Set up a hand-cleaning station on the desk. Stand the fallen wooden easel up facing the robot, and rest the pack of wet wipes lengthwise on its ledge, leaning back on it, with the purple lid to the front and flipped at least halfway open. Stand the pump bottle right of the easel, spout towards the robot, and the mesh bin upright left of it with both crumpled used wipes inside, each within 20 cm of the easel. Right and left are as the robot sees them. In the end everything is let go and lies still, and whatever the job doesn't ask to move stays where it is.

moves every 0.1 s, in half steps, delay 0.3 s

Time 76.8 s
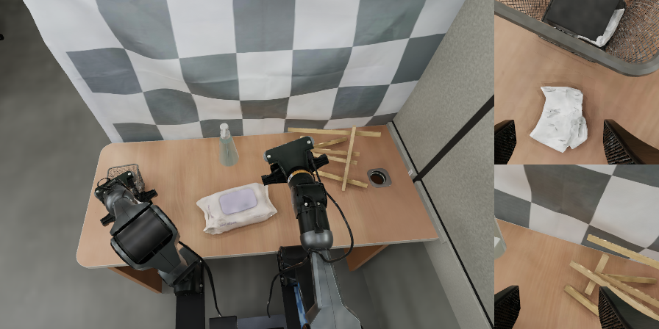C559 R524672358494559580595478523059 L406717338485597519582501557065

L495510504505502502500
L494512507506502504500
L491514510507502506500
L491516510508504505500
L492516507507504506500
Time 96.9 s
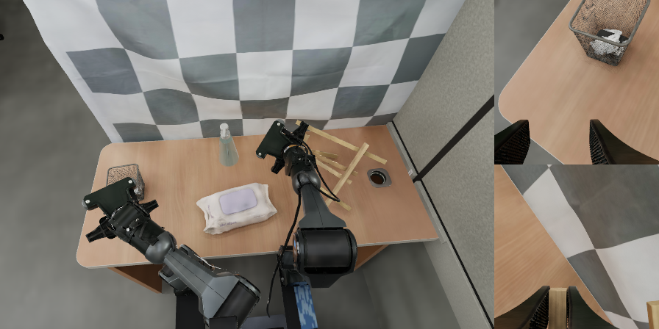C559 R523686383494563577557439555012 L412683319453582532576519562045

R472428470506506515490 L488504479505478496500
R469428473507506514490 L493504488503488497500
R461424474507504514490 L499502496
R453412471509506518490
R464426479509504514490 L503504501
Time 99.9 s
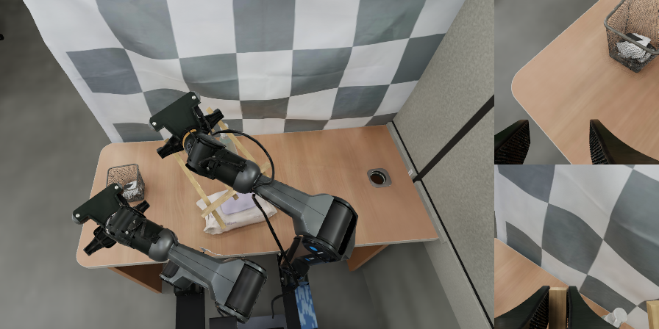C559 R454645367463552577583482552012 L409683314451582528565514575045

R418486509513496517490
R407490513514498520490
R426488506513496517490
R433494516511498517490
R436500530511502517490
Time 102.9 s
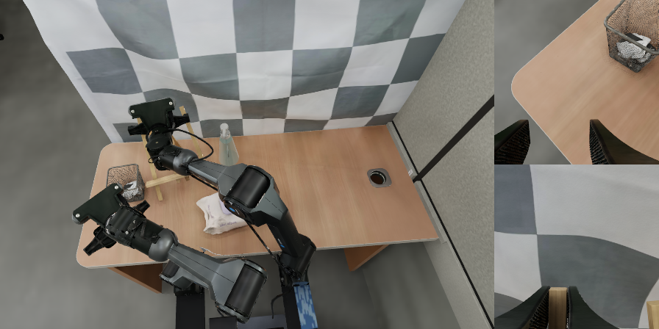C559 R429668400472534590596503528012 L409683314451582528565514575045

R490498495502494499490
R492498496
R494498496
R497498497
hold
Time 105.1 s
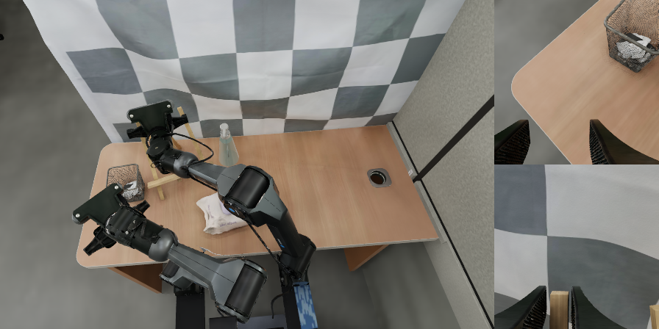C559 R427669399469530590595502532037 L409683314451582528565514575045

hold
hold
hold
R503498503
R503498501
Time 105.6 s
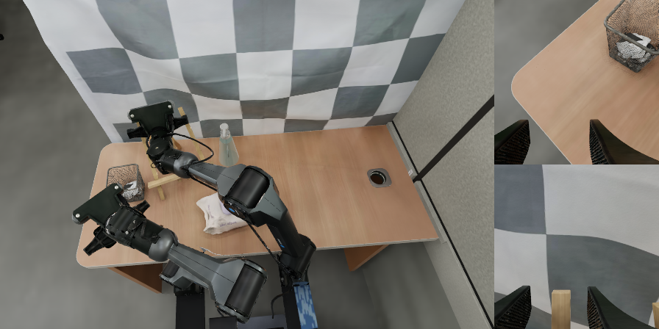C559 R427669399469530590595503532042 L409683314451582528565514575045

R501498502
hold
hold
hold
R500496500
hold
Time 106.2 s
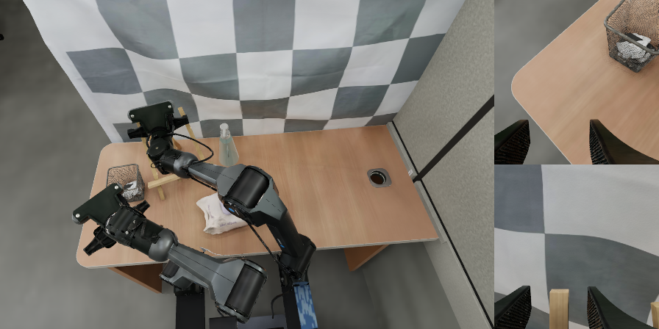C559 R427669399469530590595502532042 L409683314451582528565514575045

R504492483
R511486466
R519482442499494496500
R523476423498490494500
R521478430498490494500
R519486431495482487500
R519496431492474478500
R520504428491466471500
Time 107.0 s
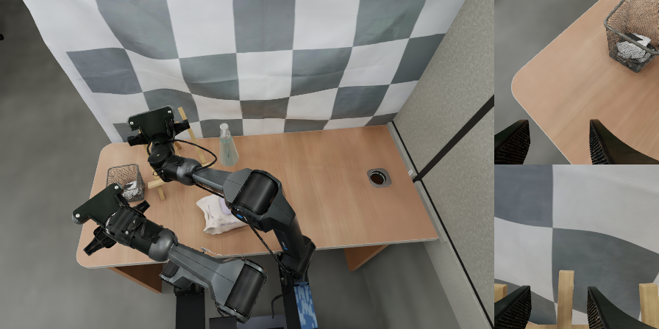C559 R429666388466531589593498537042 L409683314451582528565514575045

R518508429491462469500
R524512433491460469500
R530514438491460469500
R541518444493460469500
R551522453494462468500
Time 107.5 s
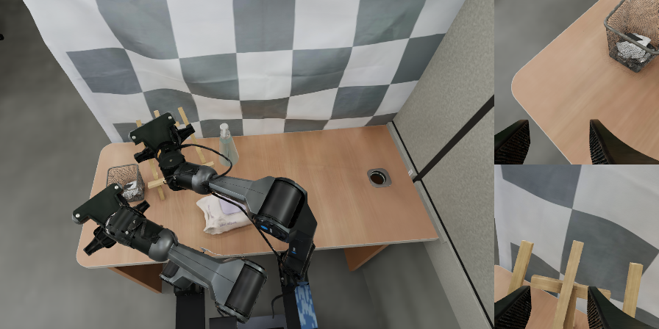C559 R435666375457544579581481555042 L409683314451582528565514575045

R559528459496464465495
R565532463498466465495
R569536462499466468500
R570538463500468470500
R552526472499476481500
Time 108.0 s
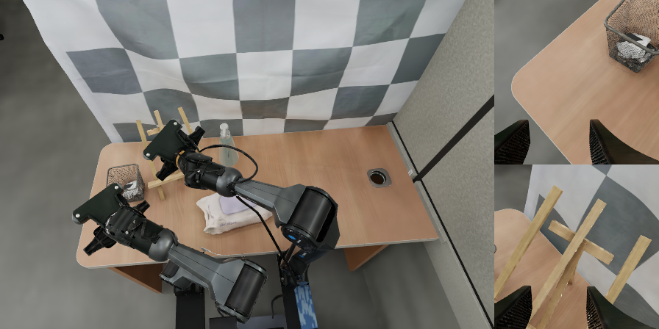C559 R446671367454558567560466572038 L409683314451582528565514575045

R546526470500478483500
R553530465499476481500
R550530469500480483500
R553534463499478481500
R555538458499478481500
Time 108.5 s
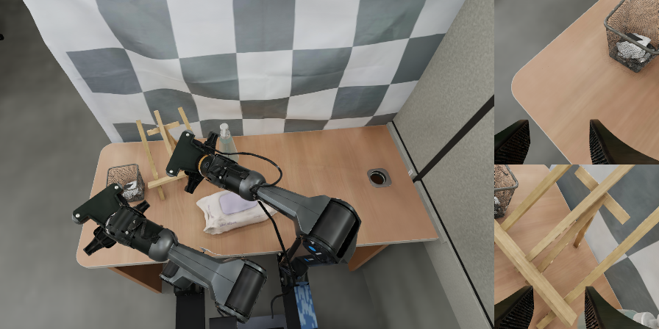C559 R458678361454568557537456582038 L409683314451582528565514575045

R553536459500478483500
R554540455500478483500
R553540453500478483500
R551540453500478483500
R553544453500478483495
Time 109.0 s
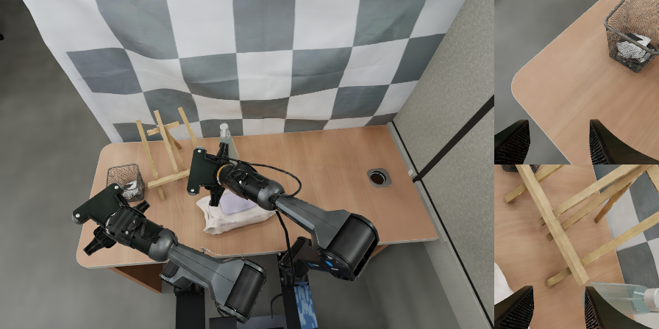C559 R469686353457575550515452586038 L409683314451582528565514575045

R552546451500478483495
R548544452501480485500
R532530467501486491500
R526524473500488494500
R523522475500490496500
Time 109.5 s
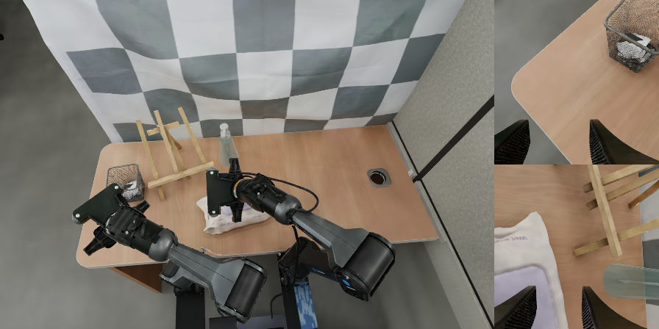C559 R481695343461582542491451587033 L409683314451582528565514575045

R523524475500490496500
R521522477500492496500
R516518481
R513514484500498500500
R510512488500498500500
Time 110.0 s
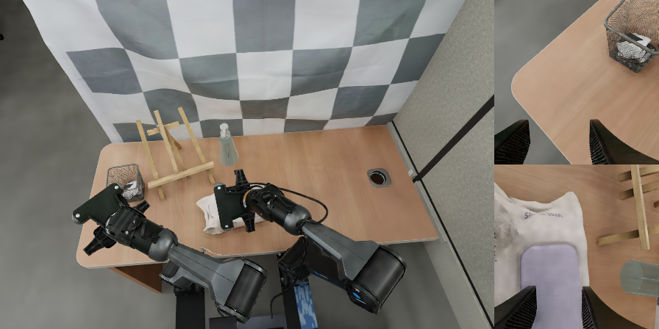C559 R485699338462584540481451585033 L409683314451582528565514575045

R510512488499496498500
R510512488
R510512488500498500500
R507510491
R504506494
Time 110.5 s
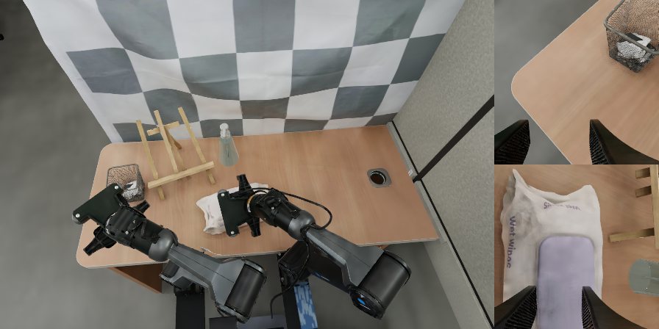C559 R488702336463585539476451584033 L409683314451582528565514575045

R500504496
hold
hold
hold
hold
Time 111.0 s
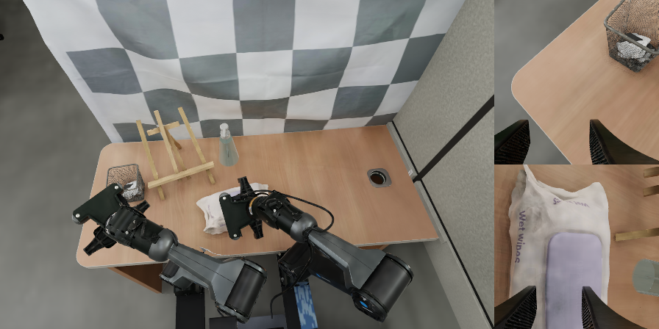C559 R489703335464585539474451583033 L409683314451582528565514575045

hold
R496498501
R496496501
R497498503
hold
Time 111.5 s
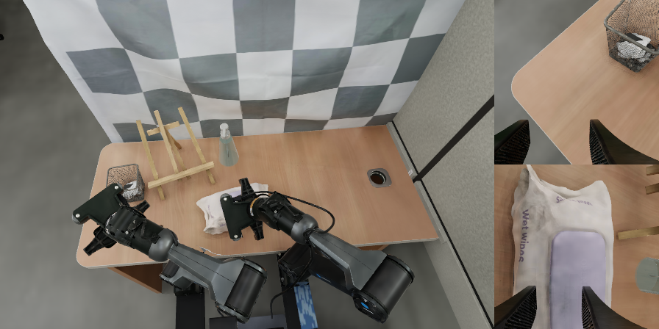C559 R489703335463585538476452584033 L409683314451582528565514575045

hold
hold
hold
hold
R501506502
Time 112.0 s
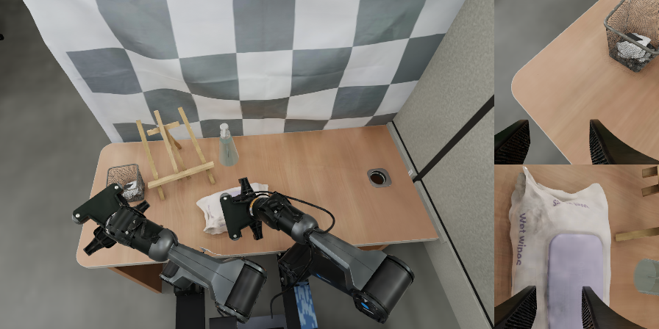C559 R489703335462584539477451584033 L409683314451582528565514575045

R500510506
R498512507
R496514508
R496518508
R498518507
R498518507
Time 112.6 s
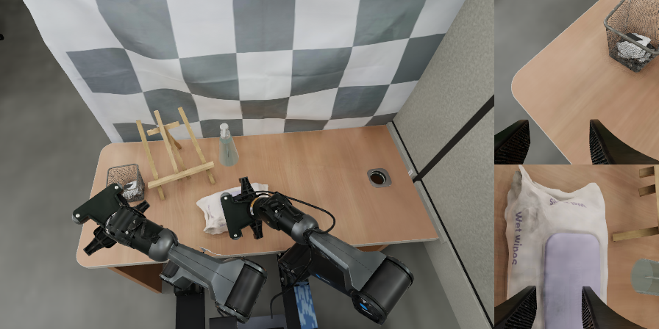C559 R488703336461583540477449583033 L409683314451582528565514575045

R498520507497500497500
R498520507
R500520504
R501520502
R500518500
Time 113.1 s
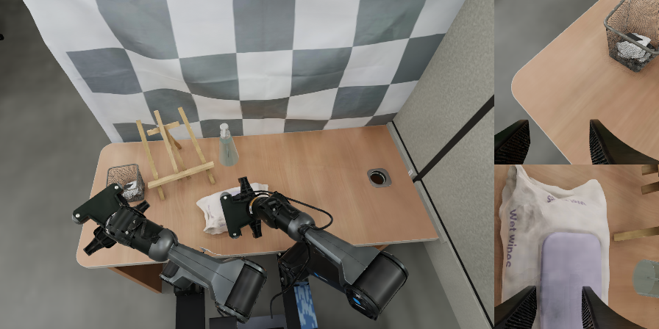C559 R488706338462583540477450583033 L409683314451582528565514575045

R500520500
R500520500
R500518500
R500518500
R500500500500500500500
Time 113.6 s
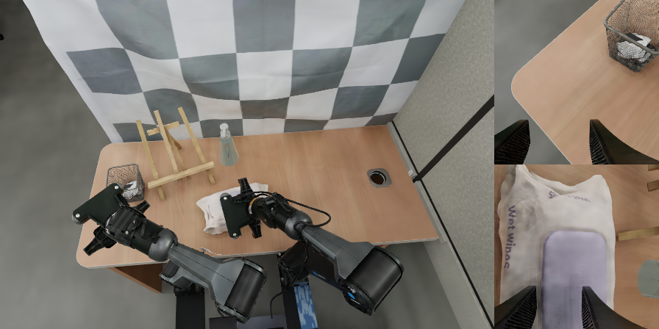C559 R488709338462584540477450583033 L409683314451582528565514575045

R500500500
hold
R502504499
R500504504
R498502511
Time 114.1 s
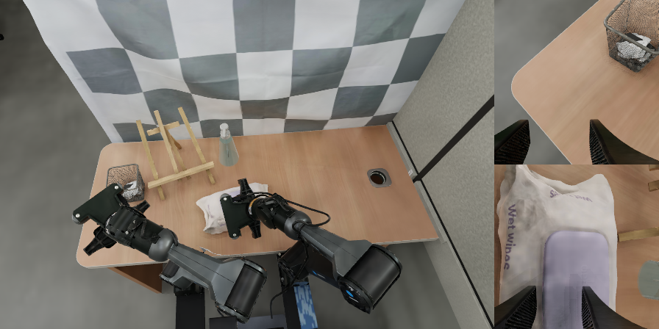C559 R488709338461583540477449583033 L409683314451582528565514575045

R496498518
R494496524
R494486524
R494474524
R492462524
R491456527
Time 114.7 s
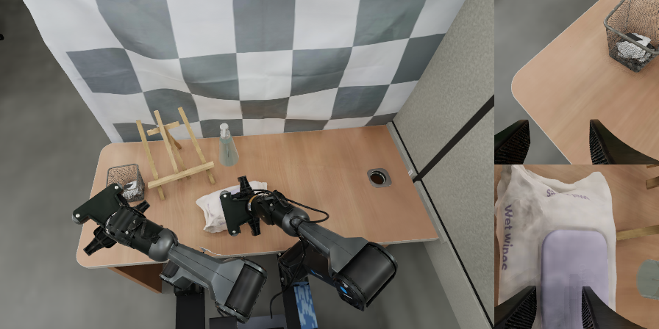C559 R487709341462583540477450583033 L409683314451582528565514575045

R488470526
R489488521
R491502516
R490506514
R489506517
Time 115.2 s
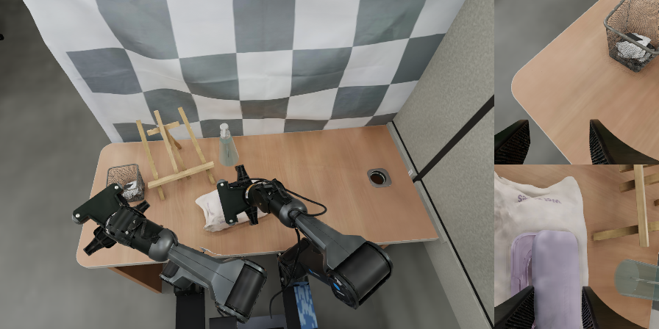C559 R485703346461583541478449583033 L409683314451582528565514575045

R488502519
R489498517
R492496512503500501467
R495496508503500501467
R496496506501500502481
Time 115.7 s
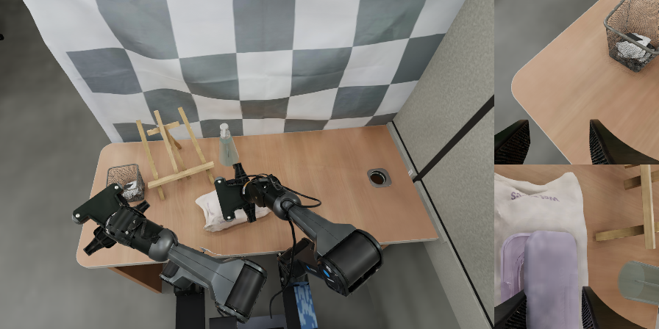C559 R484705348463585538476452584033 L409683314451582528565514575045

R499506496
R500508496
R500506496
R500506496
R500506496
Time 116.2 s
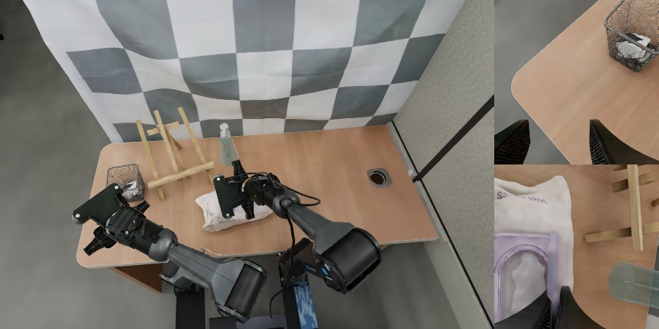C559 R483703350461583541477449583002 L409683314451582528565514575045

R500504496
R500504496
R500502496
R500502496
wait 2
R504490492
R505480485
R510464471497502497499
R514444463
R514430457
R513418459511500500499
